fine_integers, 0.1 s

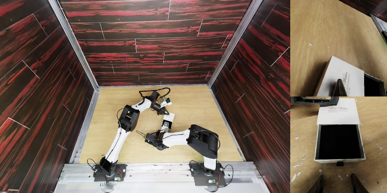R 245 -66 21, 72 -28 -64, -35 -93 0, 45. L 387 -108 49, -28 -83 -48, -91 7 42, 0. Camera -112 61 892, 63 1 -78, -1 -100 -3
24458,-6551,2056,26659,-4861,12494,4479,38724,-10809,4899,16059,-13571,4573,0

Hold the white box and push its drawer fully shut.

24990,-6947,1894,26642,-4832,12447,4562,38601,-10599,3973,16355,-13549,4368,0
